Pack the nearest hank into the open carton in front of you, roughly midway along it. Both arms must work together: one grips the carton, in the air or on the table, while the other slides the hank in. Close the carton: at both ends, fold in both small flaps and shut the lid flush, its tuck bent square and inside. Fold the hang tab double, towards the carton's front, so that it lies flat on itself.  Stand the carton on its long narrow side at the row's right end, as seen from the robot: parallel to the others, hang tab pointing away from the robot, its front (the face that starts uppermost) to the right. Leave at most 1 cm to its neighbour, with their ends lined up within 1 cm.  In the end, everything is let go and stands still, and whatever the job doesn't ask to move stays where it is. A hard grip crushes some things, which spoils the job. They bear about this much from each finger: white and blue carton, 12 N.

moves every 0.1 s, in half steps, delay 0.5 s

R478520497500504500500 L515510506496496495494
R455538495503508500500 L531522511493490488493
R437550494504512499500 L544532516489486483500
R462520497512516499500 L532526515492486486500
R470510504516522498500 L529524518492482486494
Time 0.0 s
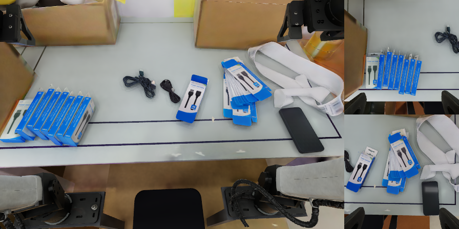C557 R573561343499588548600499505094 L417562335498588548600499506094

R467518506517526499500 L532524518492480486494
R449534500516524498500 L542530521490480485500
R466520502514520499500 L530526515491482489500
R472514507517524499500 L527526515493480488493
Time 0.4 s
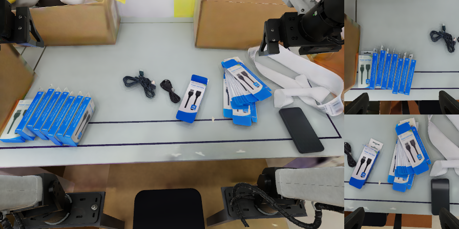C557 R563571340497590543600500508094 L423565337502590544599493508088

R467518510518528501500 L531526516492480486493
R450532504517526499500 L542532521489480483500
R467518503516522500500 L532524518490484487500
R471516508516526500500 L534526517492482486492
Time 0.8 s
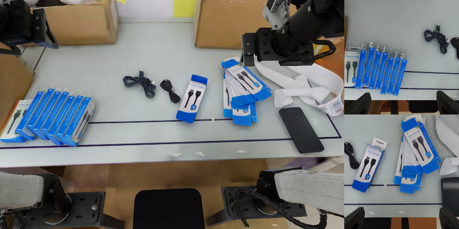C557 R554579339500590544600498503094 L429569339506591540598487515082

R467522510516526500500 L538526516490482485492
R450540504514524499500 L548532518489480483500
R467532506512522499500 L535526516490484485500
R467532510512524499495 L537526514490484485493
